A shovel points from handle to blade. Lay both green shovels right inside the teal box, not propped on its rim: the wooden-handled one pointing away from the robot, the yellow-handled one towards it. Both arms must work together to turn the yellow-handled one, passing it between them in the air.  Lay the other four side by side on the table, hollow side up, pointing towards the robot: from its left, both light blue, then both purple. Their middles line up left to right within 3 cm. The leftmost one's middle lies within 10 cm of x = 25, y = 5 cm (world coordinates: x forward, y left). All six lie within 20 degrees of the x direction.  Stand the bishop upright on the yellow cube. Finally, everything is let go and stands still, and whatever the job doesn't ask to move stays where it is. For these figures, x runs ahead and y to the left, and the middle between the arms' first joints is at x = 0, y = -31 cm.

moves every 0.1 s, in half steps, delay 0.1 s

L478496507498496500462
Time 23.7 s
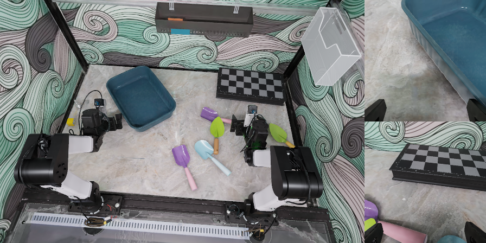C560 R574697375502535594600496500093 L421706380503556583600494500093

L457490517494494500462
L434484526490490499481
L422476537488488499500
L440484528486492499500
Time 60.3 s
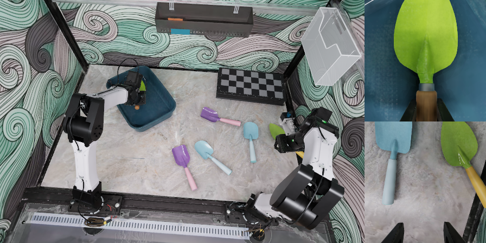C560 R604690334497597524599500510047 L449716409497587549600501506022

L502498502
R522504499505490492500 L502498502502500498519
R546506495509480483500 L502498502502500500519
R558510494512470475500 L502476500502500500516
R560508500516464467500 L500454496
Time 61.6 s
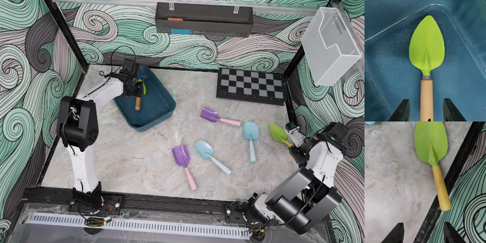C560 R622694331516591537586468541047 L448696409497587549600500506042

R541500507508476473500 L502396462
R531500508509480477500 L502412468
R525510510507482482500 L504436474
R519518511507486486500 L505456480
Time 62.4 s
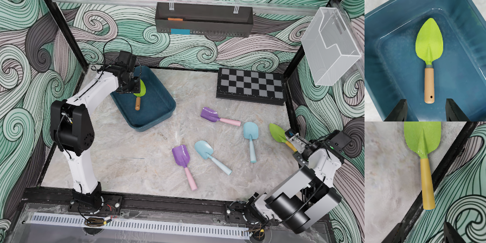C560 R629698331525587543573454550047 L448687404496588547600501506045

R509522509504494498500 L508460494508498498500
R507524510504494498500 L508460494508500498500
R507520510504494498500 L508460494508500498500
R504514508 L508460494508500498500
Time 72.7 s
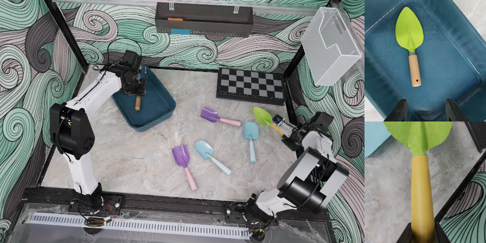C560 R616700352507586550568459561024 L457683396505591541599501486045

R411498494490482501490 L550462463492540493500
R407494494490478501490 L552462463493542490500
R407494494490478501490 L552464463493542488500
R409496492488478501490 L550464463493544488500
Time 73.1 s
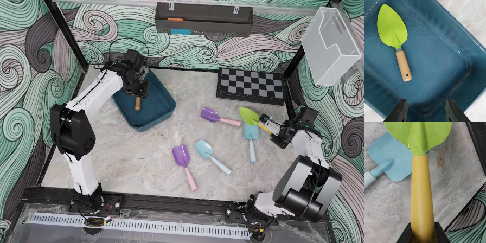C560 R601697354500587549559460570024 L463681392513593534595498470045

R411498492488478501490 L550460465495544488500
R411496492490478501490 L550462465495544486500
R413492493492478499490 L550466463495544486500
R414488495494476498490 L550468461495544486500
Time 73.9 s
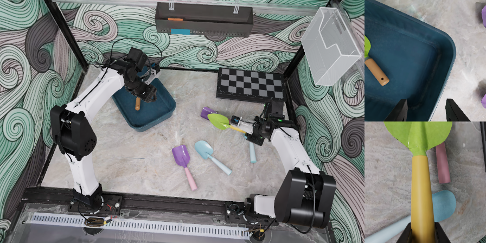C560 R571694354486590542536465587024 L473677384531593522578489438045

R418474509502478498490 L550470463499544482500
R418476509502478500490 L552472463499542480500
R418480509500478500490 L552474461499542480500
R418482509500480500490 L552472463501542478500
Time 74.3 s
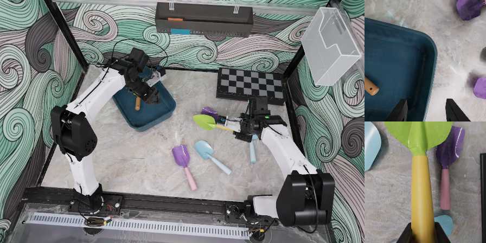C560 R557689355479588542523463590024 L478676380539591515565484425045

R417484511500480498490 L552472463501542478500
R414488509500482498490 L552470461502544476500
R417488511500482498490 L552470459502544476500
R417488513500484498490 L554470459502542476500
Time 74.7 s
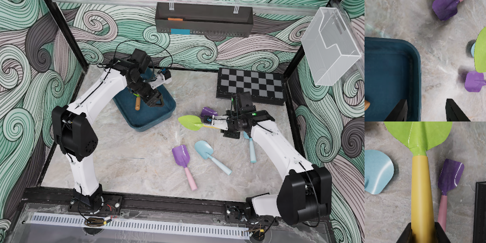C560 R542686355473588540512462592024 L483674376547588508549482415045

R417488513500486498490 L553470457502542474500
R415488513502488498490 L553470457502540474500
R444494509500494498490 L559468450504544470500
R475500510 L567468444506548468500
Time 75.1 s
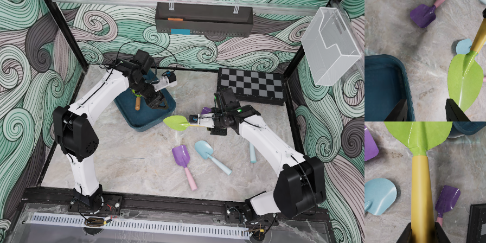C560 R528683356469587538503461592024 L489672372555583502532480407045

R497506510 L572468437508550463500
R501506510 L572466439510548463500
R501506510 L561464448510540467500
R501506510 L552468459508530469500
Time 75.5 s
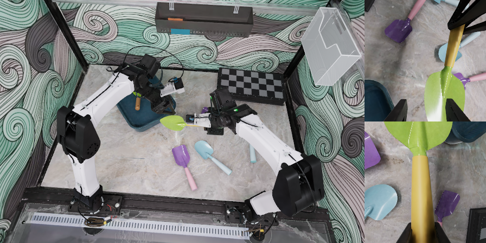C560 R528683356469587538504461592024 L498673365563577492510481402045

R501506510 L544474465506524474500
R501506510 L538478468505518478500
R499506510 L536472472507516480500
R499506510 L532470472505514480500
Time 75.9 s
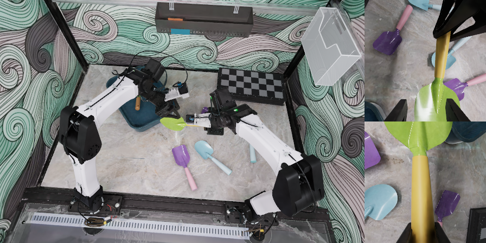C560 R528683356469587538504461592024 L502675362567574488502482402045

R499506510 L528468474505514482500
R501506510 L526468474505512482500
R501504510 L526468474505512482500
R501504508 L522470475503512482500
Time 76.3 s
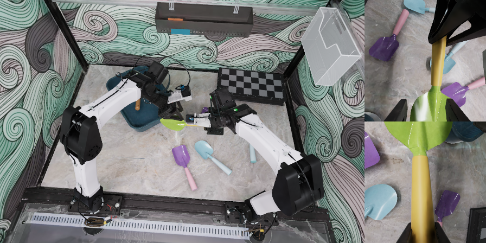C560 R528684357469587538504462592024 L505677361568572487499484401045

R501502508 L519462479503510484500
R499502508 L515458481503508484500
R499502508 L513458481503508486500
R499502508 L511460479501508486500
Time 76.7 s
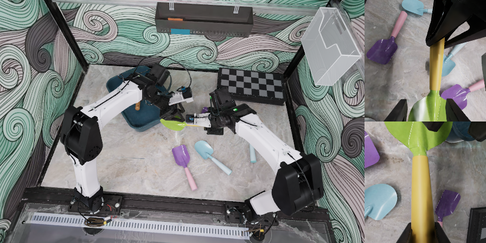C560 R528684357470588538504462592024 L506677361569571487498485401045

R499500508 L511460479501508486500
R501500508 L509460479501508488500
R500502506 L509460477501508488500
R500502504 L509460477501508488500
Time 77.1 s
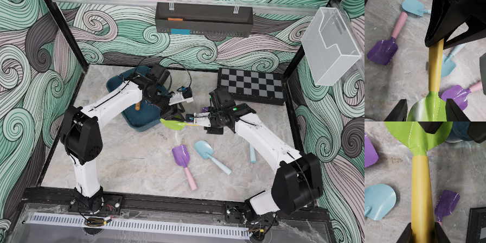C560 R528684357470588538504462592024 L506677361569571487498485401045

L509460477499508488500
L509460477499508488500
L509460477501508488500
L509460477499508488500
L509460477499508488500
L509460477501508488500
L509460479501508488500
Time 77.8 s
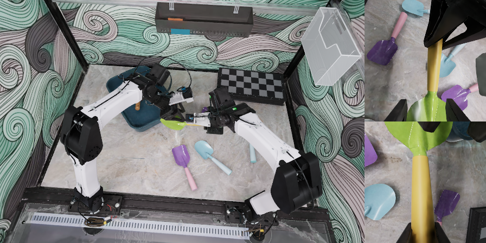C560 R528684358470588538504462592024 L506677361569571487497485401045

L509460479501508488500
L509460479499508488500
L509460479499508488500
L509460479499508488500
L509460479499508488500
L509460477499508488500
L507462482501506488500
L505466488503504490500
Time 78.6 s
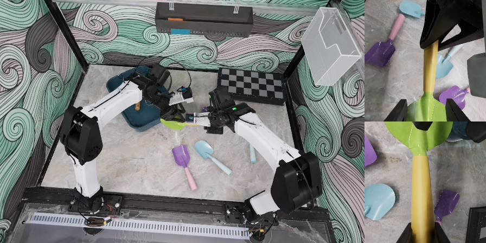C560 R528684358471588538504462592024 L507675359571569485495484401045

L503472492501502492500
L503480492502502494500
L504484494
L504484494
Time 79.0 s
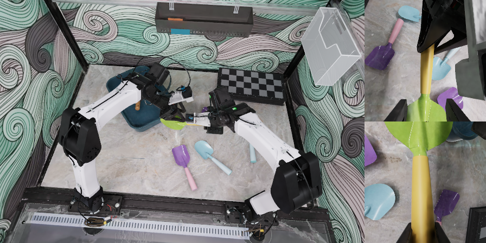C560 R528684358471588538504462592024 L507674359571568485495485401045

L514508493502502496500
L521530491502504498500
L529552490
L532560494502502500500
L524552502
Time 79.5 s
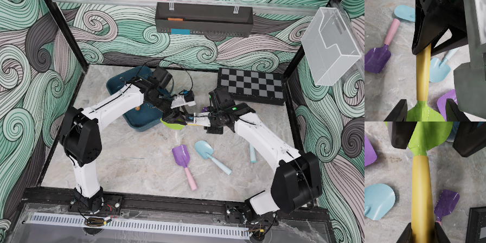C560 R528684358471588538504462592024 L510678356572568484491486401045

L521552509
L517552511
L511544509
L508544507
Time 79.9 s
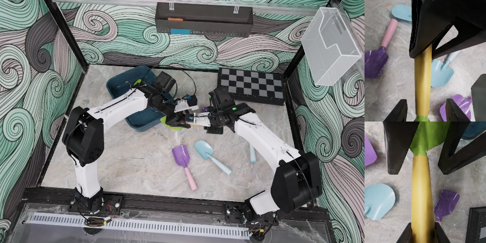C560 R528684358471588538504462592024 L513683356572567484490487401045

L506540508
L506540506498496504500
L506542504496498504500
L504524502496498506500
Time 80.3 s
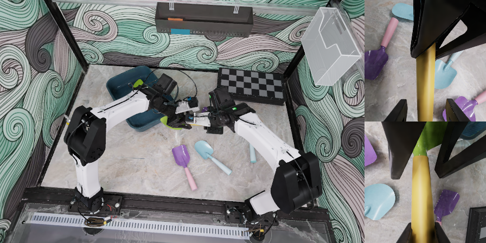C560 R528684358471588538504462592024 L514685357573567485490488401045

L502508500496496506500
L502502498496496504460
L502502500496496504460
L500502502498496504476
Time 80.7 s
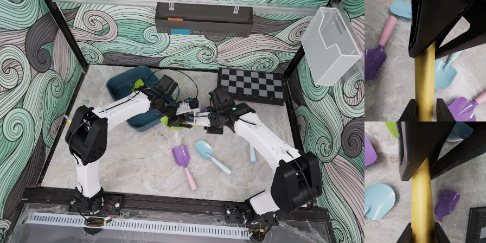C560 R528684357470588537504462592024 L514686357572568485491488401018

L502500500496498502483
L502500500496498502483
L502500500498498502483
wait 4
R500498502502500500523
R500498502502500500523
R500498500502500500520
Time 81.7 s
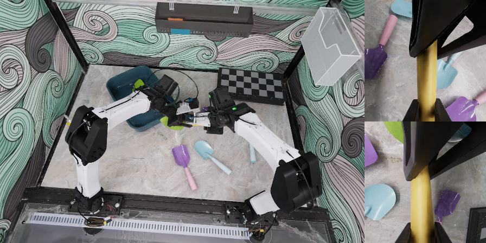C560 R528684358470587539504461592045 L514687356571568484491486401018

R502502494 L500500506
R501504492 L501498508
R501504490 L501500508
R511482477 L500500506
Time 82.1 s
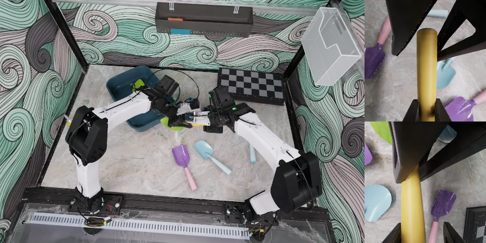C560 R528683359470587540504459591046 L514686356571569484492486401018

R518458467 L500500506
R539442455492506501500 L500502506
R557436446490512503500 L500502506
R563452444486514501500 L500502506
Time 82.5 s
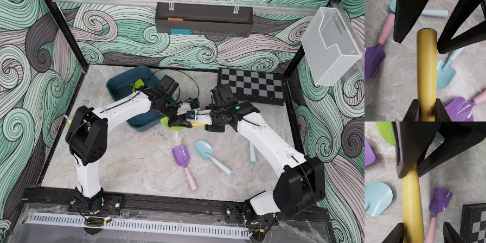C560 R531675357471586542507458590046 L514686356571569484492486401018

R573484443478524503500 L483496523498490504490
R579506445470530506500 L468492540499482510490
R569516452472528508500 L468492540497482510490
R569524450471532510500 L453496553497472516490
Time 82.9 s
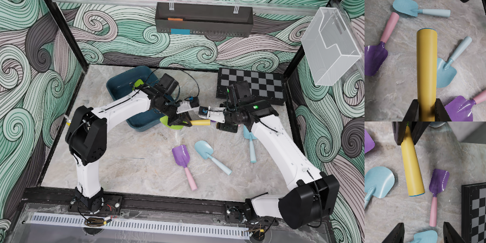C560 R544671354476587542522462590046 L513684359570570488497486401018

R567528446471536512500 L442502558493464522490
R575534443469544514500 L436506564494456524490
R577534443469546514500 L434506566494452524490
R573532445469548516500 L434510562494448524490
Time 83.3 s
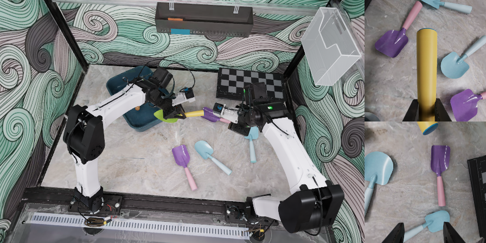C560 R556672351481590540543471586046 L505684367564577498517484403018

R569532448469548516500 L436506562495446522490
R565532446471548516500 L440504562499446520490
R561532446471548516500 L440498564501444518490
R561532446473548518500 L442494564505444514490
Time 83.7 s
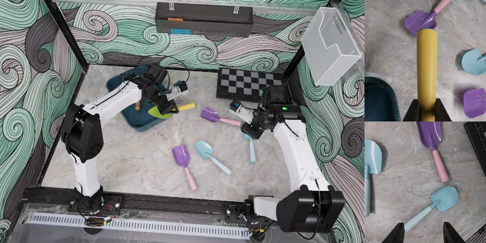C560 R569675347487592536566480573046 L497686375553584510542484411018

R561530448475550518500 L442490566507442512490
R561532446475550518500 L442486568511442509490
R559532448477550515500 L442482568514440507490
R561534448477550515500 L440480570518440505490
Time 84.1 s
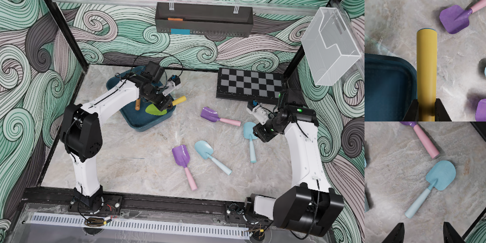C560 R582676344493594534584488552046 L490687383543587523565488425018

R565536450477552515500 L440480568518440503490
R569540450477550515500 L438482564520442501490
R569542450477548515500 L440482562520444499490
R549536457481534513500 L449480549520456497490
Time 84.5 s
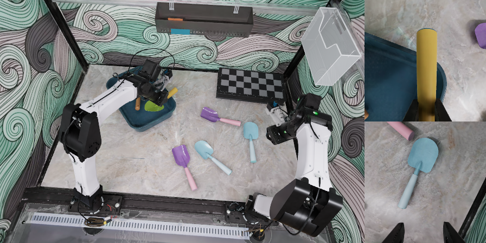C560 R596679340498595531596493527046 L484688391532587537583494444018

R536554462483526511500 L453478549522458495490
R528570466487522511500 L453478549522460495490
R526580466487520511500 L453478549522460495490
R516560473489514509500 L447484555526456494490
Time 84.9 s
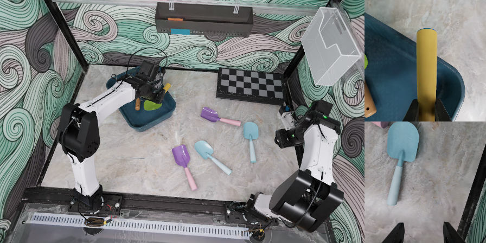C560 R604686336499596527599497514046 L479689396526585547591495459018

R503534484492506506500 L440492560528450492490
R493518486496502506500 L438508562531448490490
R487518483495500508500 L436514566535446488490
R485520481493500508500 L446532562537446486490
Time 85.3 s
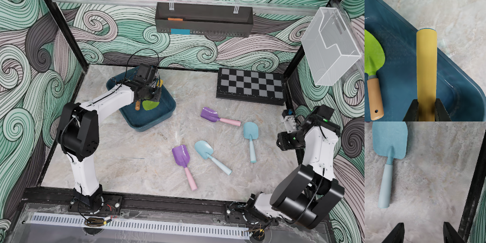C560 R606688337501596527599496511046 L472694402517580558598494480018

R483520479491500509500 L454544559539446484490
R483520477491500509500 L467534548533458488490
R483520477491500509500 L474548540525470490490
R483520477491500511500 L480546531522480495490
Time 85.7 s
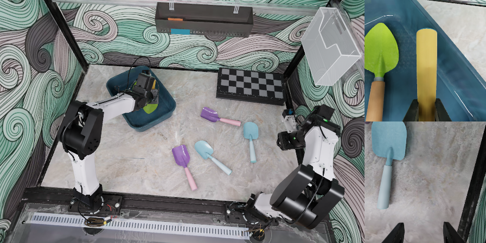C560 R606688337501596528599496511046 L468702406509573568599490498018

R483520477491500511500 L482550525518486497490
R483520477491500509500 L483546519514488499490
R483520477491500509500 L485538515512490499490
R483520477491500509500 L485530513512492499490
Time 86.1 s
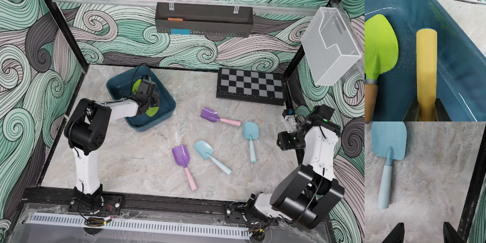C560 R606688337501596528599496511046 L468710408507570571599488501018

R483520477491500511500 L485526511510492501490
R483520477491500511500 L485526509508494501490
R485516479493500508500 L484520505506494502490
R485514481493500508500 L482520503506494502490
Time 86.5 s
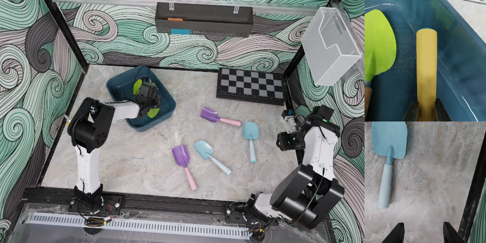C560 R606689337500596527599496511046 L468713409508569572599487502018

R487514481493500508500 L482522503506494504490
R487514483493500508500 L482524503504494504490
R487514483495500508500 L482524501504494504490
R487514483495500508500 L482522501504494504490
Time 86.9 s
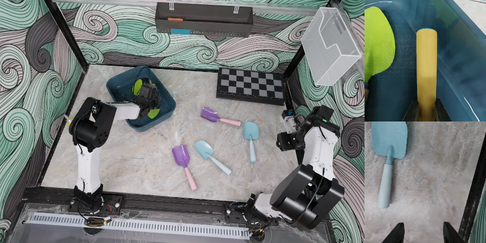C560 R606689337500596527599496511046 L468715409508568573599487502018

R487514483493500508500 L482518501504494504490
R485512483493500508500 L482518501504494504490
R485512483495500508500 L482516499504494504490
R487512485494500506500 L482514499504494504490
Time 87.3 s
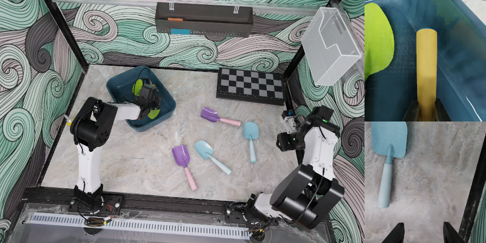C560 R606689336500596527599497511046 L468715410508568573599487502018

R487512485494500506500 L480512499504494504490
R487512485495500508500 L480512501504494504490
R485512483493500508500 L480512499502494504490
R485512483493500508500 L482512499502496504490
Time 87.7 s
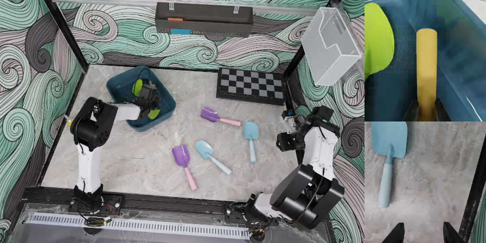C560 R606689336500596527599497511046 L468715410508568573599486502018

R487512483495500508500 L482512499502496504490
R487510485494500506500 L482512499502496504490
R487512485494500506500 L482512499502496504490
R485512485495500508500 L482512499502496504490
R485512485495500508500 L484510499502496504490
R485512483493500508500 L486506503502496504490
R485512483493500508500 L490502505
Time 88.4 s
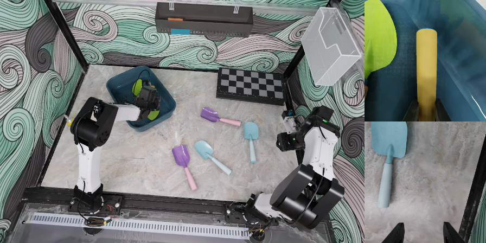C560 R606689336500596527599497511046 L467717409506568573599487503018

R485512483495500508500 L492498504
R487510485494500506500 L494498504
R487510485494500506500 L494498502
R485510485495500508500 L494498502
R485512485495500508500 L494500502
R487510485494500506500 L494500502
R487510485494500506500 L494500502
R485512485495500508500 L494500502
R485512485495500508500 L494500502
R485512483495500508500 L494500502
R485512483493500508500
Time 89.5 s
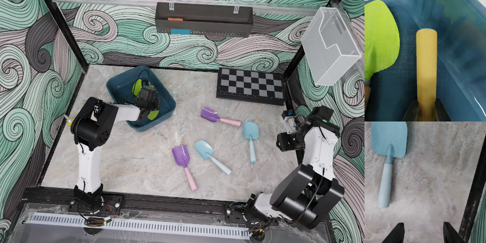C560 R606689336500596527599497511046 L466717409506567574599488504018

R485512483493500508500
R485510485495500508500
R487510485494500506500
R487510485494500506500 L500500500500500500523
R487510485494500506500 L500500498500500500523
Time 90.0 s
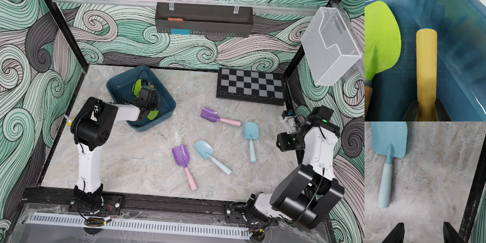C560 R606689336500596527599497511046 L466717410505567574599488504021

R487510485494500506500 L500500498500500500518
R487510485494500506500
R487510487494500506500 L500504496
R489506489496500506500 L500504496
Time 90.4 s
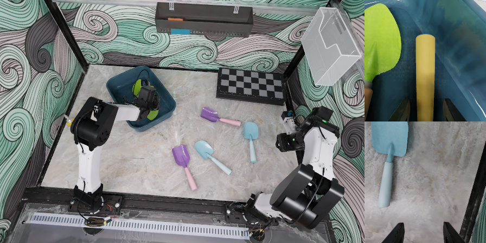C560 R605690335499597525599498511046 L466717410505566575599488504039

R492502495 L499478492
R494502496 L499452488
R496502496 L501410482
R494502496 L503368478
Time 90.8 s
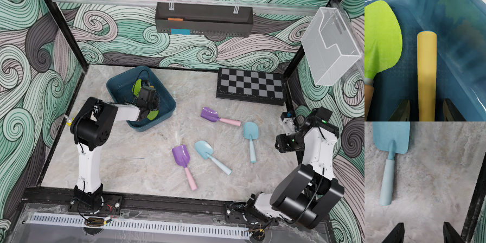C560 R605690335499597524599499511046 L465716408504568573599489504039

R494500496 L516346469501512510500
R496500498 L530346460495522520500
R496500498 L547380445490530529500
R496500498 L556416430484536535500
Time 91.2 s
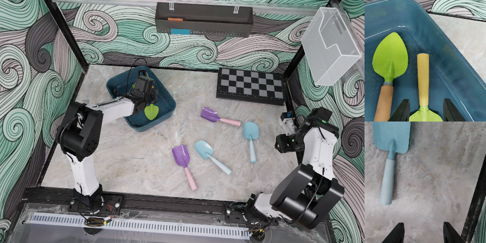C560 R605690335499597524599499511046 L468693406505567574600495498039

R496500498 L542454433484530531500
R496500498 L538468431484530531506
R496500498 L542462431486532533506
R496500498 L537454450491526523500
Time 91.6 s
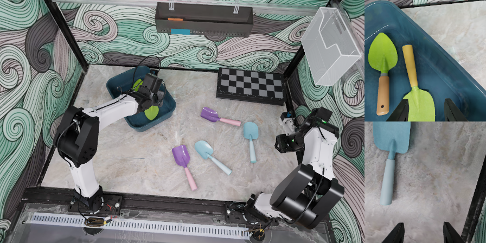C560 R605690335498597524599499511046 L475692396505575566598510482045

L545446449495530522500
L543450443494532524500
L550454435492538529500
L558456428492542531500
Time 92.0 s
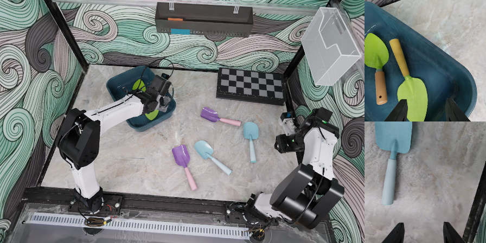C560 R604691334497597524599500511046 L483690389505578562591521465045

L556462428490544531500
L550468431490544531500
L546474433488546531500
L546482433486546531500
